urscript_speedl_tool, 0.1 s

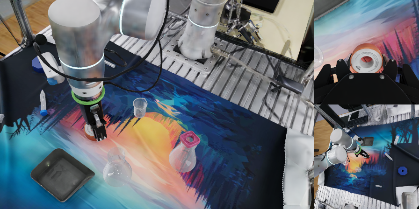R -132 750 452, 0 100 0, -52 0 85, 70. Camera 782, 7 79 60, 100 -9 0

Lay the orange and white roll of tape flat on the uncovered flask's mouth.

speedl(in_tool([0.012, -0.027, -0.224, -0.03, -0.05, -0.01]), a=5)
rq_move(179)
